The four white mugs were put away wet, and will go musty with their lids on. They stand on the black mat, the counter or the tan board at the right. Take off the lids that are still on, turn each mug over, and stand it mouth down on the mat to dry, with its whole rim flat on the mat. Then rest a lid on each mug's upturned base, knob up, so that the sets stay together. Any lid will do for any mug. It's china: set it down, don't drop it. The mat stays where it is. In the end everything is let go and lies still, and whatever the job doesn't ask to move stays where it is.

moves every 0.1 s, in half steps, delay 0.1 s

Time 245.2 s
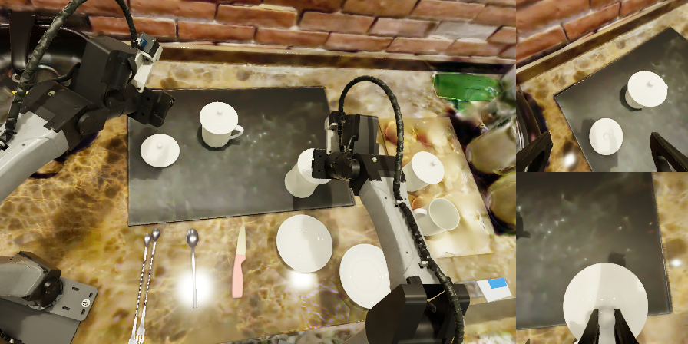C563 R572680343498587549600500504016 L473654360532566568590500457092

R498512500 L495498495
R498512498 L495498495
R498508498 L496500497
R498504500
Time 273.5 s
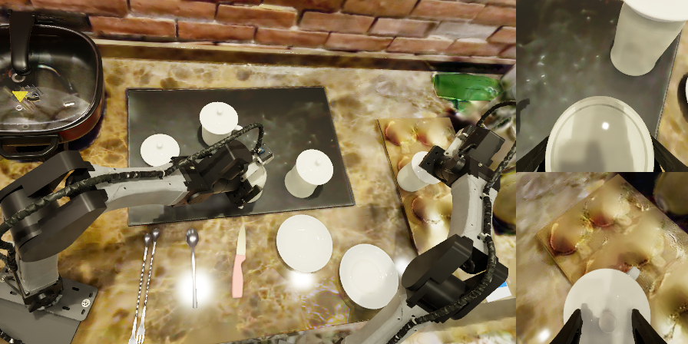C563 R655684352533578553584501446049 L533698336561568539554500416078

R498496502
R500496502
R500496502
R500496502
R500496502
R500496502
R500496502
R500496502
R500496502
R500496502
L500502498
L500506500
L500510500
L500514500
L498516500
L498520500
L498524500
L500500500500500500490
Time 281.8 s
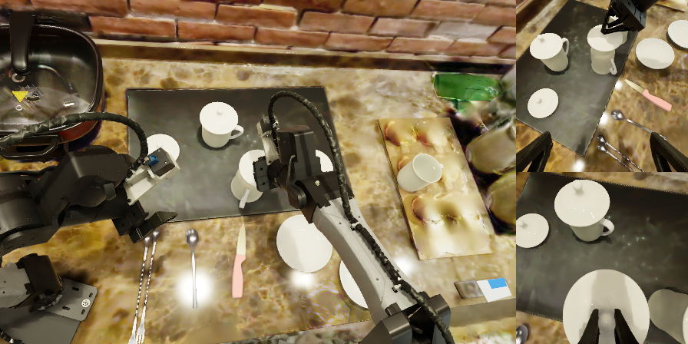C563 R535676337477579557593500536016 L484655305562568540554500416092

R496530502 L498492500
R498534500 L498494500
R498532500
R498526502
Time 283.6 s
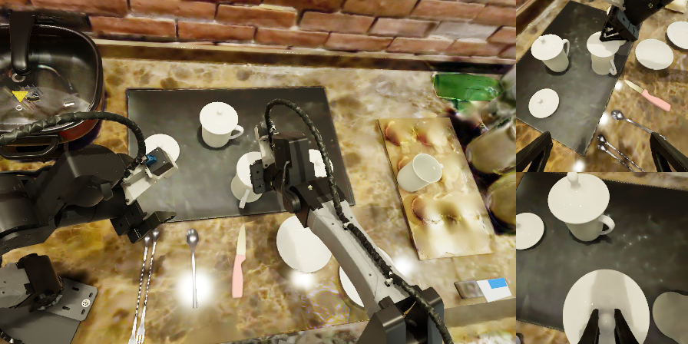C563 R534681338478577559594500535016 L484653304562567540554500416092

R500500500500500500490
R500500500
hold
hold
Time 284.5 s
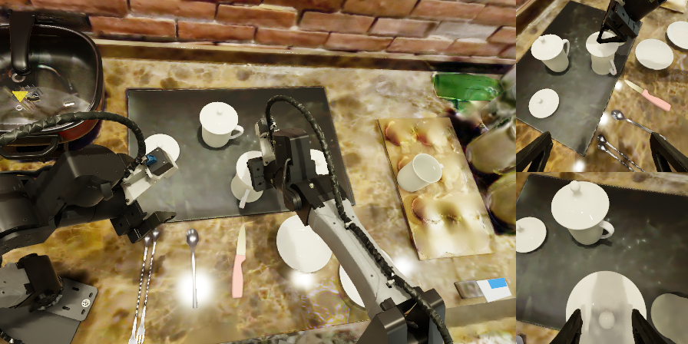C563 R534677339478577560594500535049 L484653304562567540554500416092

R587428483498518502500
R602456481494522501500
R605478485492526503500
R599484485494528503500
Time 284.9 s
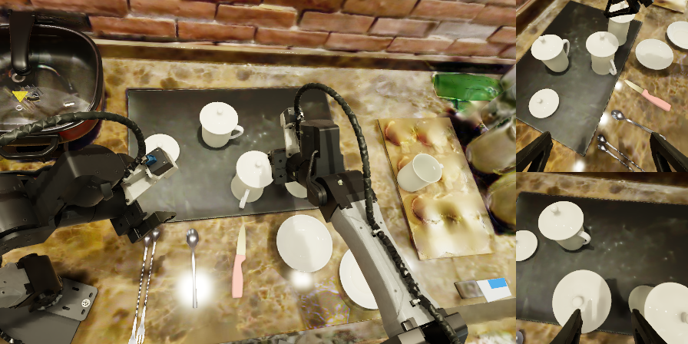C563 R546668339483576563597500525049 L484653304562567540554500416092

R595482486497528504500
R597488486497530504500
R599496483497532504500
R601502483497532504500
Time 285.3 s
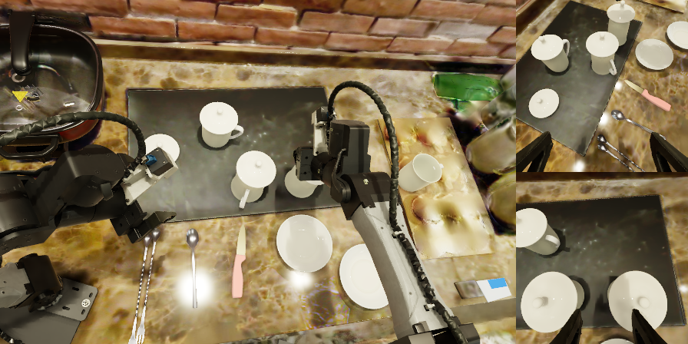C563 R561666340492576564599503510049 L484653304562567540554500416092

R568500483496522502500
R569494487498522502500
R573492489501526504500
R590494491501530504500
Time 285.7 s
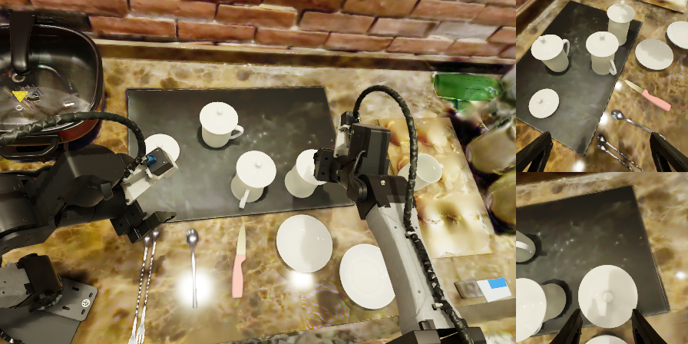C563 R572668340499577563600504497049 L484653304562567540554500416092

R604496491501534504500
R602498493500534502500
R596500496498534502500
R566500496498524502500
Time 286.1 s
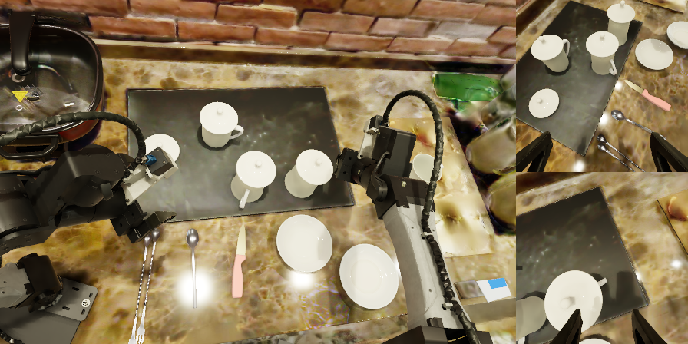C563 R587668339508577563598506480049 L484653304562567540554500416092

R568502499498524502494
R577500502501526504494
R595498504501530504500
R605498503500534502500
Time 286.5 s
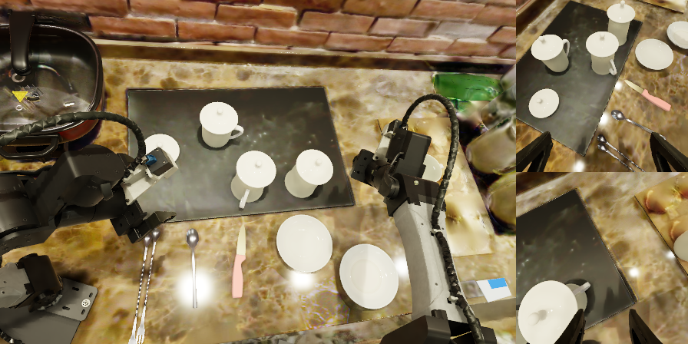C563 R598670339515578561594507467043 L484653304562567540554500416092

R601498503500534502500
R597498504500534502500
R569496501500524502500
R570498499498524502500
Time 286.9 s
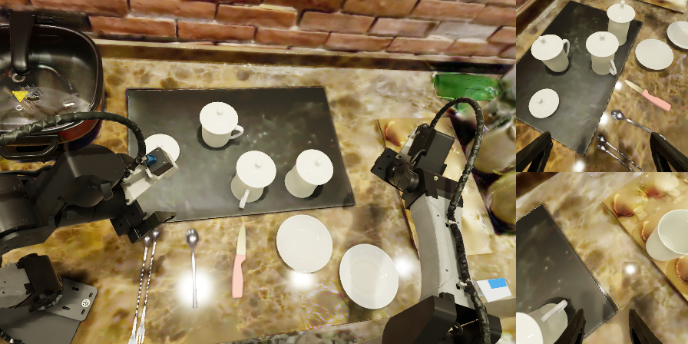C563 R613671340524578557587508452043 L484653304562567540554500416092

R576498496498526502500
R595500498499532504500
R602506491497536504500
R601510489495536505500
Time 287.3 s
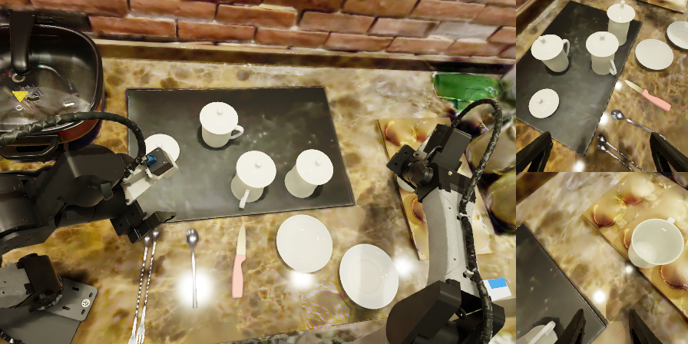C563 R625671342531578555580510441043 L484653304562567540554500416092

R597510490493534505500
R595510490493534505500
R597512486493534505500
R592514482493534507500
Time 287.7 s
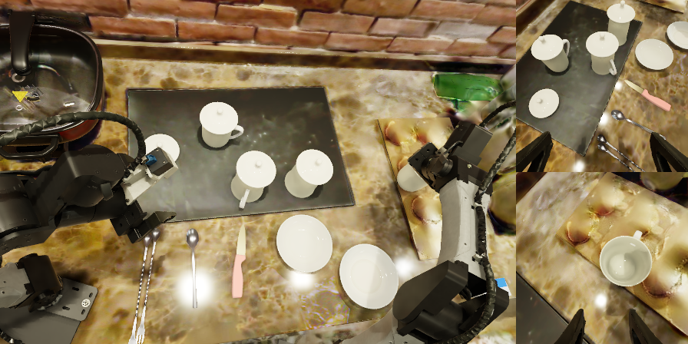C563 R640672344539578549569511428043 L484653304562567540554500416092

R566512479493524505500
R558514481493518505500
R550514482493514505500
R553514487494512503500
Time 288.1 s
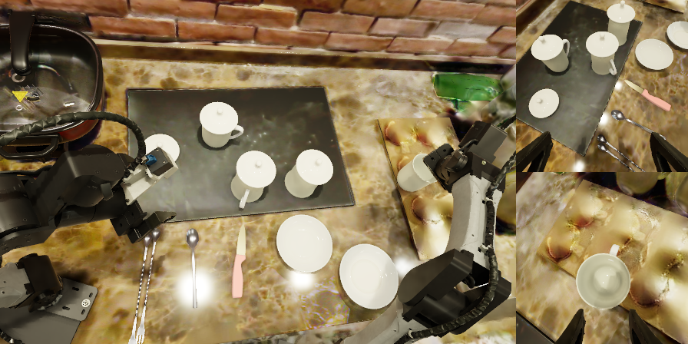C563 R651674344543579544560512421043 L484653304562567540554500416092

R550516483492510503500
R540516483492508503500
R528516484492506503500
R518518486494504503500
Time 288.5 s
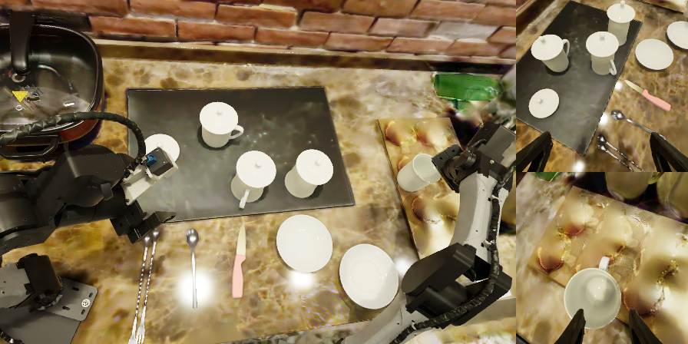C563 R658676344544579542556512418043 L484653304562567540554500416092

R514520486494502503500
R515522488494502503500
R517528488494502503500
R517532490494502503500
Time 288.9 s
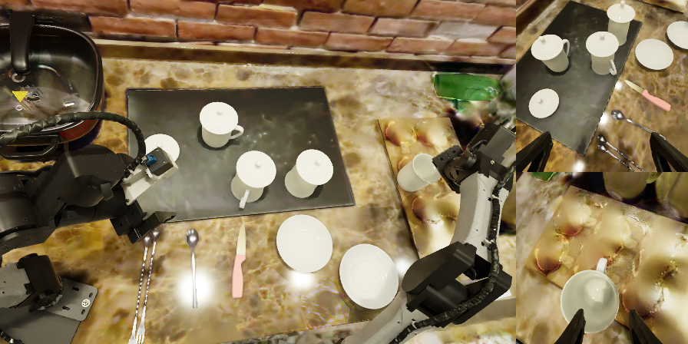C563 R659677344544580541556512418043 L484653304562567540554500416092

R515526490
R513522488
R510520487
R508518487
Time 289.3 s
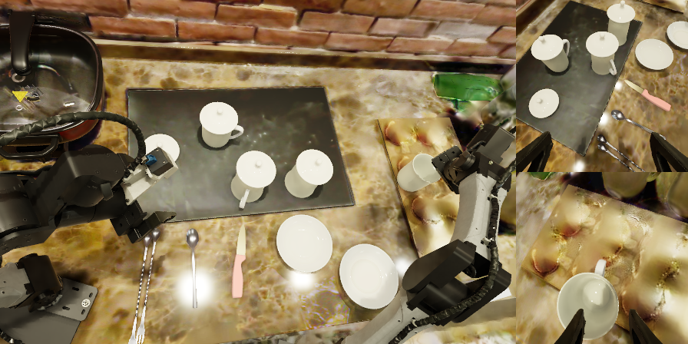C563 R660678344545580541555512418043 L484653304562567540554500416092

R508518487
R506516487
R503512492
R499508494
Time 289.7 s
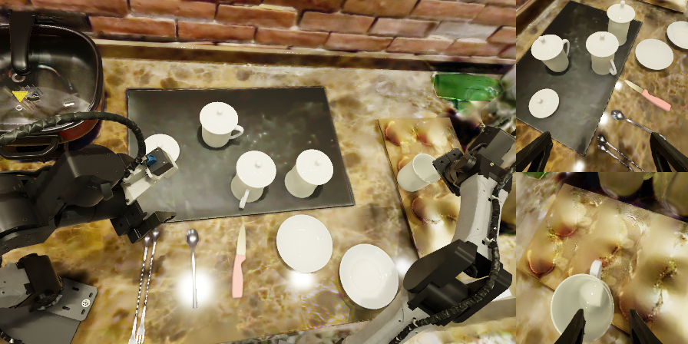C563 R661680343545580540554511417043 L484653304562567540554500416092

R496504499
R496502499
R496502499
hold
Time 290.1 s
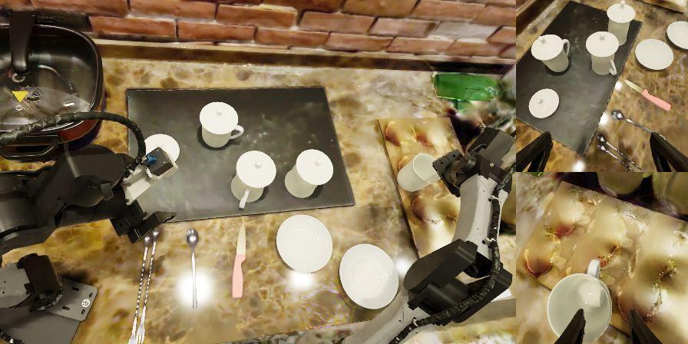C563 R661680343544581539554511417043 L484653304562567540554500416092

hold
hold
hold
hold
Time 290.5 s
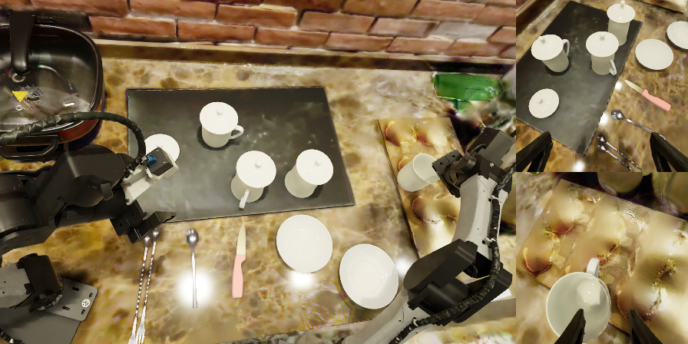C563 R661681342544581539555510417043 L484653304562567540554500416092

R502514502
R506530503
R511544507
R515540510
R518532514506500497500
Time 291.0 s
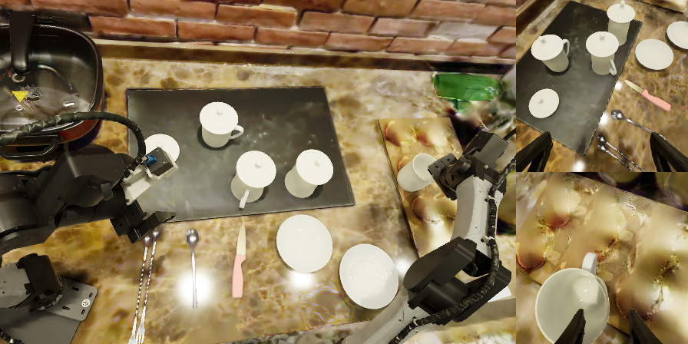C563 R661686342543583537555509417043 L484653304562567540554500416092

R518518512507500495500
R516510514507500495500
R514508514507500495500
R514508514508502497500
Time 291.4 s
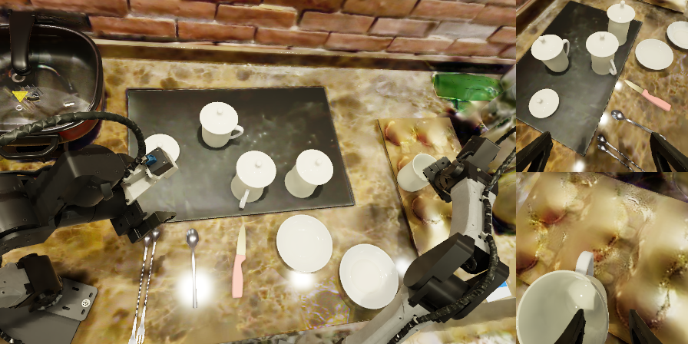C563 R661691342543583537555509417043 L484653304562567540554500416092

R513512510506502497500
R511510509
R511508509
R511508509
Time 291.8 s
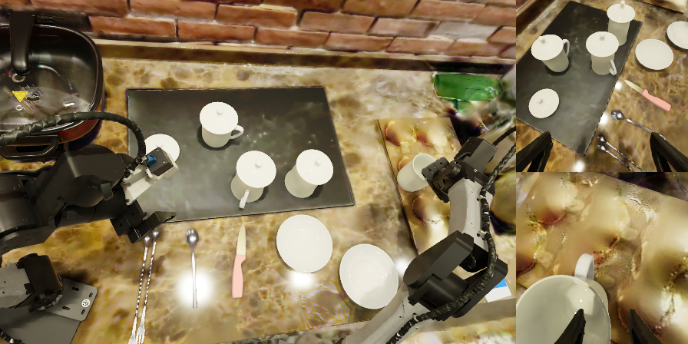C563 R662693343543582537555509417043 L484653304562567540554500416092

R511504507506502497500
R509500507
R509498505
R509496507
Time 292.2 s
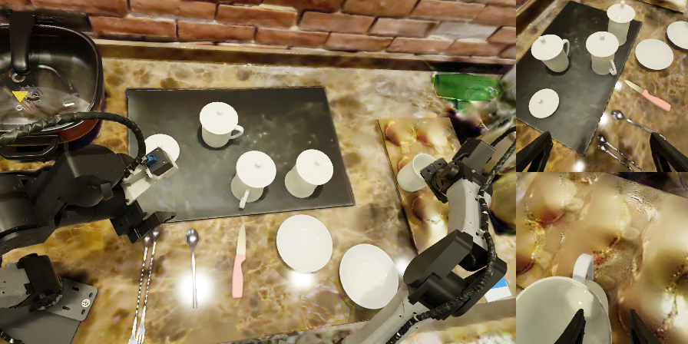C563 R662694344543582538555509417043 L484653304562567540554500416092

R509496505
R509496505
R506496503
R506496501
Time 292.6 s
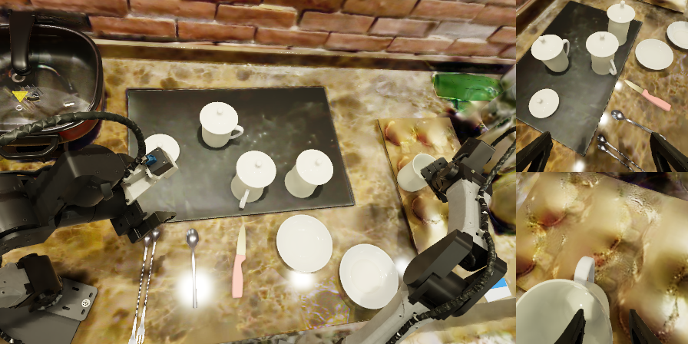C563 R663694344544581538555510417043 L484653304562567540554500416092

R504498501
hold
hold
hold
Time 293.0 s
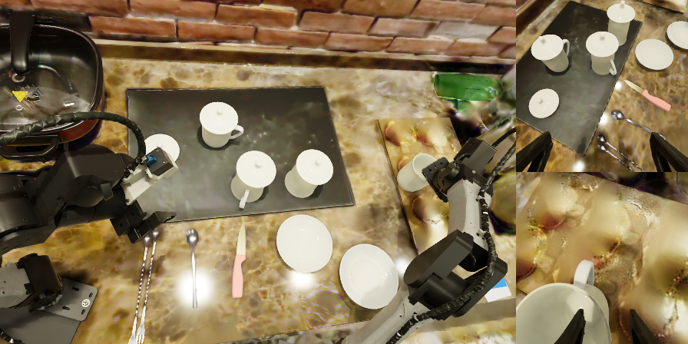C563 R663694344544581539555510417043 L484653304562567540554500416092

hold
R500500500500500500460
R500500500500500500460
R500502500500500500479
R500502498498500500492
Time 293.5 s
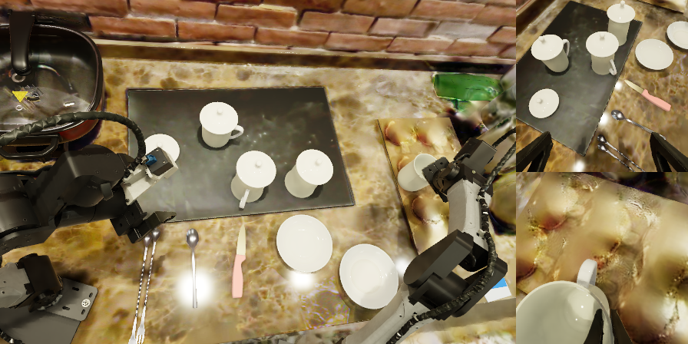C563 R663694344544581539555511417010 L484653304562567540554500416092

R500500500498500500492
R500500500500500500492
R500476500 L501496510493498493500
R498454500 L502492518488496485500
R482430500500498502492 L505490522481494478500
R466408502504498501492 L510492515476496473500
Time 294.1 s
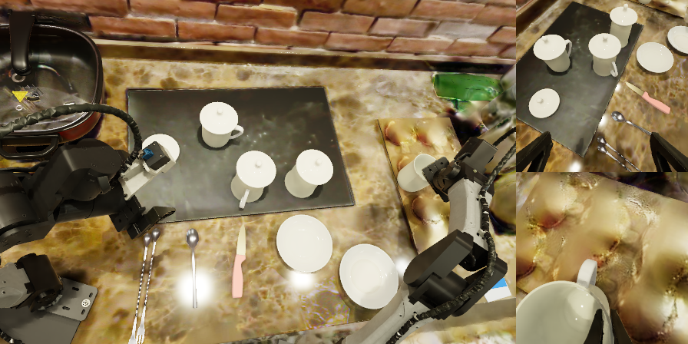C563 R663694344543582537555509417010 L483653307563566541557496418092

R465402507510498501492 L513496504477500477500
R447394509517496504492 L514502500477502477500
R427382513525492507492 L514506498475502477500
R411368513531490508492 L510510501473500477500
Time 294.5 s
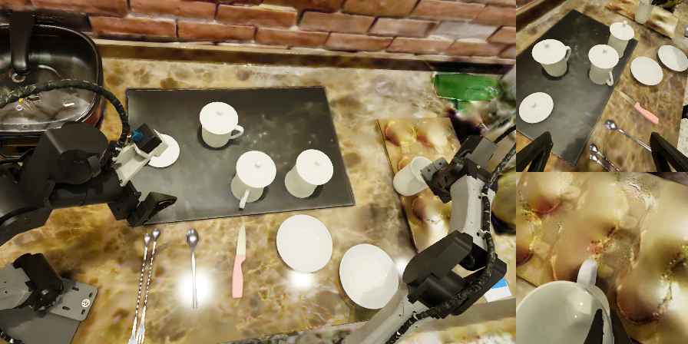C563 R658693341538586533554508416010 L484650309570561538558483420092

R429374513531492504492 L510508497478500483500
R427384513533492508492 L510506497478500483500
R423398512534490514492 L510506499477500481500
R410406505533490520492 L507510505475496479500
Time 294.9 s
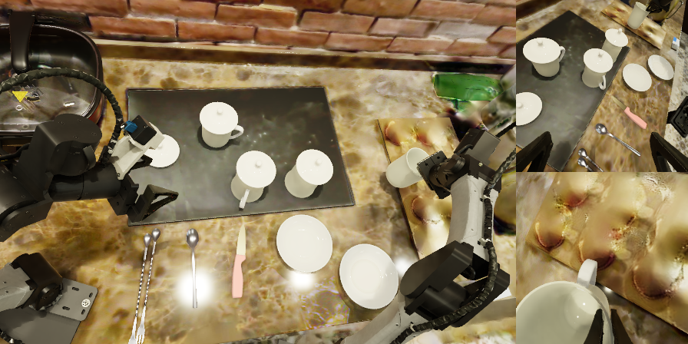C563 R648684342531586540556518419010 L484649310575557534557471423092

R401396511537486521492 L507510505473496477500
R393388516539486521492 L508506503473498477500
R391386514541484521492 L508502503473498475500
R391390514541486523492 L510502503473498475500
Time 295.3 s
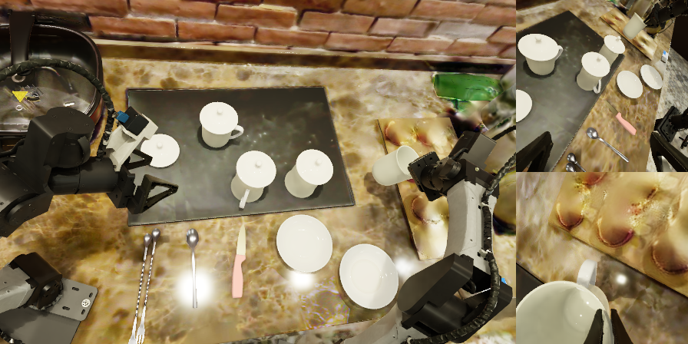C563 R635680340519586547556530423010 L484649312579552532556458429092

R393394512541486525492 L511504505473498475500
R395394515543486525492 L509504505473498475500
R395392515543484525492 L509504505473498475500
R393390518545484524492 L509504505473498475500
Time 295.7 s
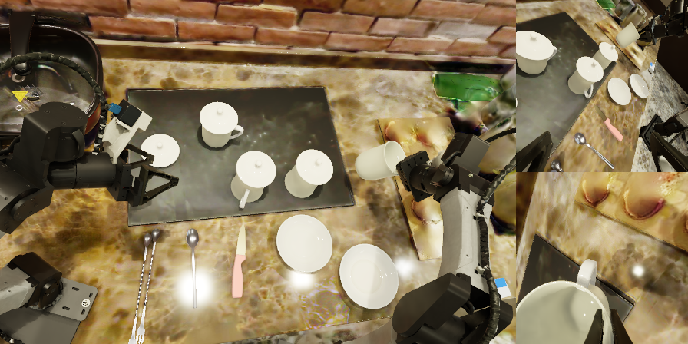C563 R621675339505583555554544428010 L485648314584546530553445435092

R391388516545484524492 L509502505473500475500
R391388516545484524492 L509500507472498473500
R391388514546484526492 L507500507472498473500
R393388514546484526492 L507502505472498473500
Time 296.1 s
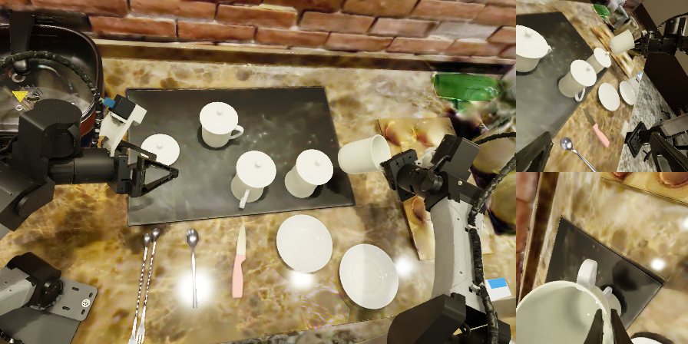C563 R605669339491577564549559436010 L485648316588538528547431444092

R393388512546484528492 L507500507475498475500
R391386512548482528492 L507498507475498475500
R390384510548482528492 L507496507475498475500
R390382508548482528492 L505498507475498475500
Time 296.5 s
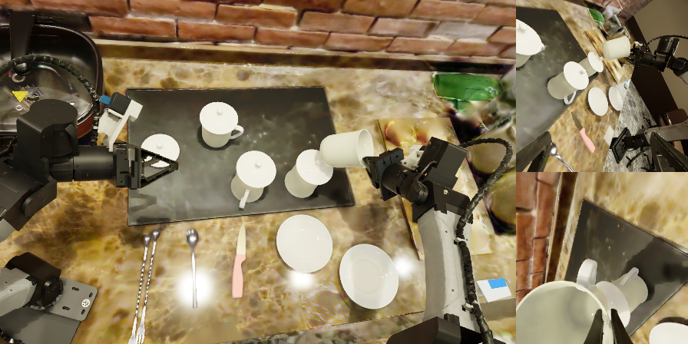C563 R593665338480570569544569443010 L486647317591531527541422452092

R390380508550482528492 L505498507475498475500
R390380506550482530492 L505498509474498473500
R392378506550482530492 L505498509474498473500
R392376504550482530492 L503498510475498475500
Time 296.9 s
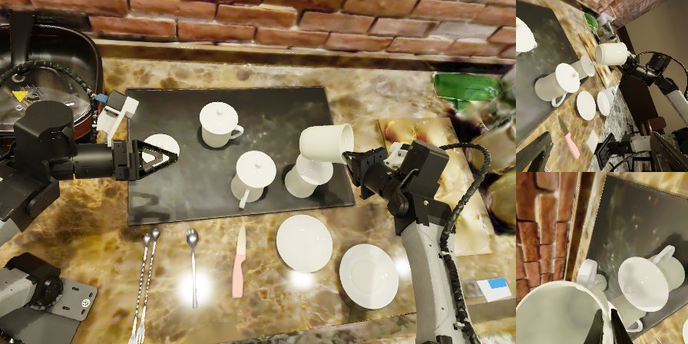C563 R578661338468559574536580452010 L486646319593523527533414462092

R394372504550482530492 L504496512475496475500
R393370500552482532492 L504496512477496475500
R395366497552482532492 L504498512475496475500
R425376497547486524492 L501500508482498482500
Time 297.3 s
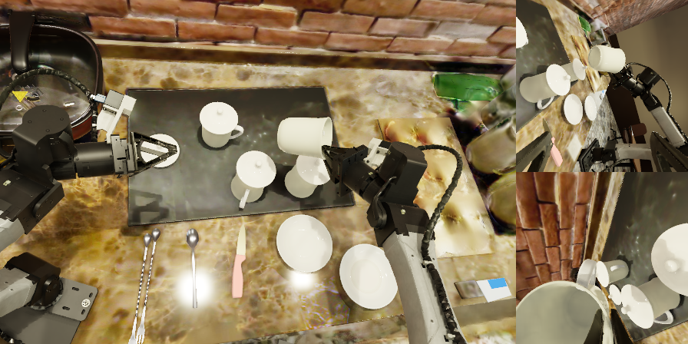C563 R563657338457548577527588461010 L487645321595515528523407472092

R425372495547486524492 L501498508482498482500
R421372494550486526492 L501498510481498480500
R404372488552486528492 L502502512477498477500
R395370485552484530492 L502504512475496477500
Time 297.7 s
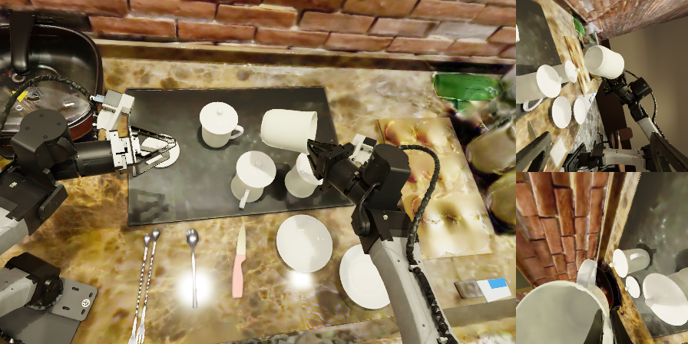C563 R552653339449537578519593468010 L487644322595508529515403479092

R430374489549490524492 L499502508482498482500
R438376492549494524492 L499498508482496482500
R432386491550496526492 L500498512481496480500
R418394488550494526492 L500504514477494479500
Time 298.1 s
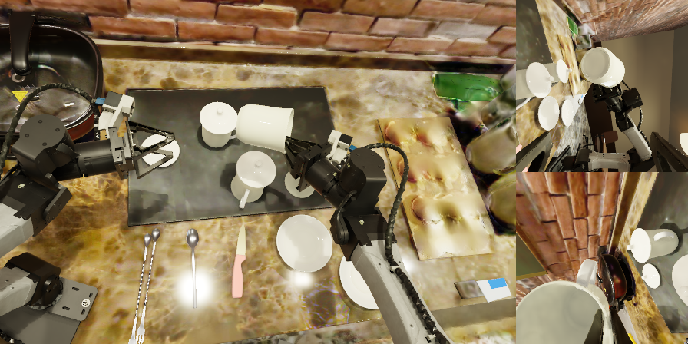C563 R539650338442526577511596476010 L488643323596502530505401487092

R432400487545494522492 L502506512482496484500
R453418494541496519492 L502502512482494484500
R469436498536502516492 L502500514484494484500
R473448497534502514492 L502504514482494484500
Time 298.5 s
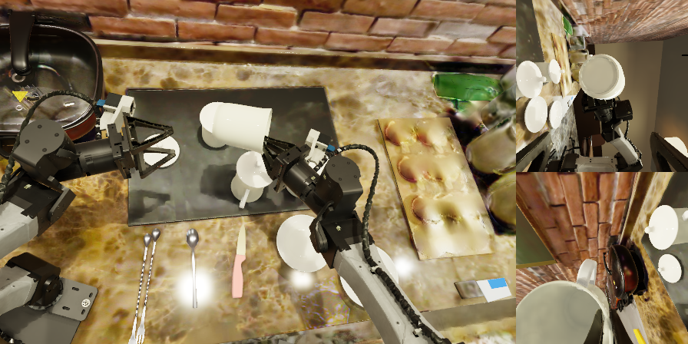C563 R528649336437516576505598483010 L488642325595496532497400495092

R469452496532500512492 L504508512482494484500
R475438493534500512492 L503506508484496488500
R483428496534500512492 L507506509489496491500
R491426495534500512492 L511508511491496493500
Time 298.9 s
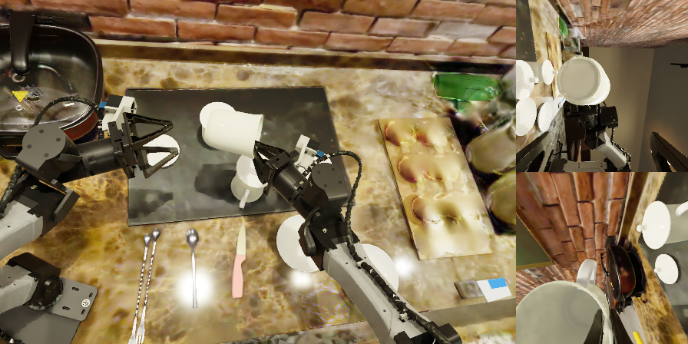C563 R525655336437516576504598483010 L488641327594492534491400501092

R494428497534500512492 L515510510491498495500
R493436495532500510492 L515508510492498497500
R491438495530500510492 L513506510494498497500
R491438493530500510492 L513500510496496497500
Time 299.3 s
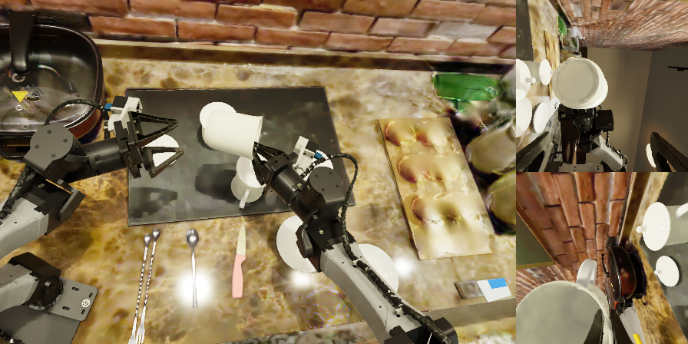C563 R525656337438514577504599485010 L491642328593491535489401504092

R489432493530498510492 L511498511496496497500
R491426493530498510492 L507494509
R491420495530498510492 L503494508
R491420493530498510492 L503494506
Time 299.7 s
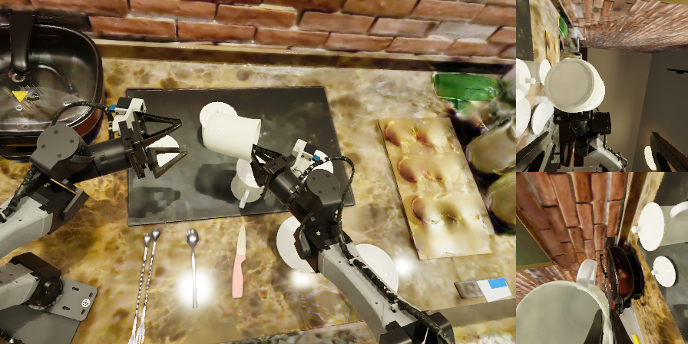C563 R525658337438514577503599485010 L492643328593491536488401505092

R491420493530498510492 L502496504
R491422493530498510492 L502498504
R493426493527498509492 L502498504
R497436494523500507492
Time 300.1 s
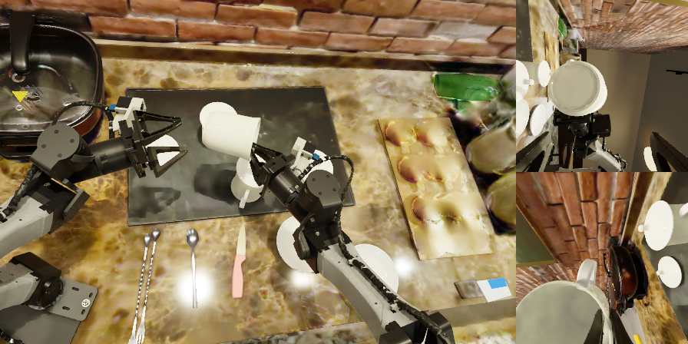C563 R524656336437510577502599488010 L492642329593491536488401506092

R501446496519500506492
R501456496515500504492
R502468498510500503492
R502482500
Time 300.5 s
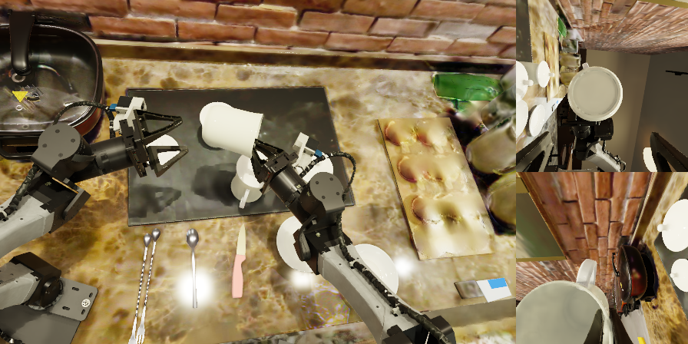C563 R523650336437503578500600496010 L492642329593491536488401506092

R500496500
hold
hold
L521496507502500504500
L542492517503500508500
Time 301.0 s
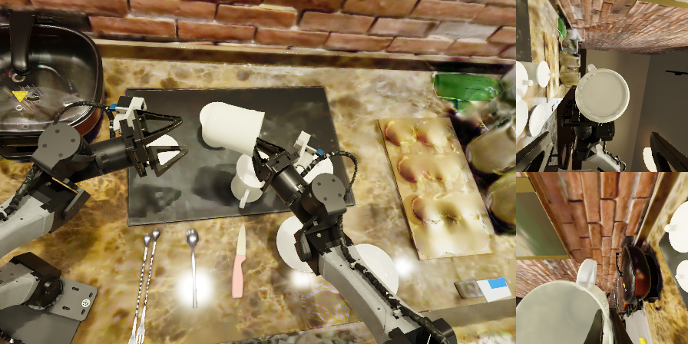C563 R523648336437501578499600498010 L493642329593490536487401506092

L556492525503500510500
L552502528502496512500
L542510527502494512500
L529514521499494510500
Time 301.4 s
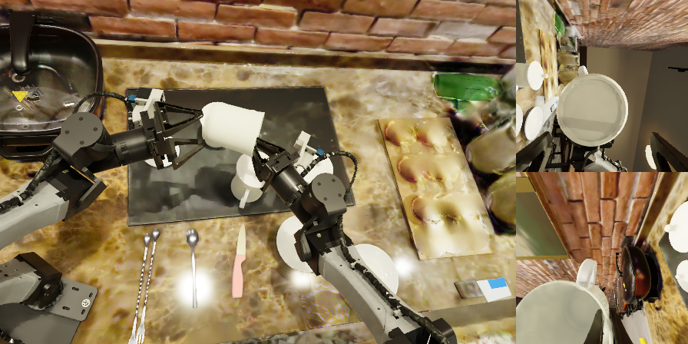C563 R523648336437501578499600498010 L503639332594492534490401505092

L523514519501496508500
L520512518501496506500
L520512514501496506500
L518508512
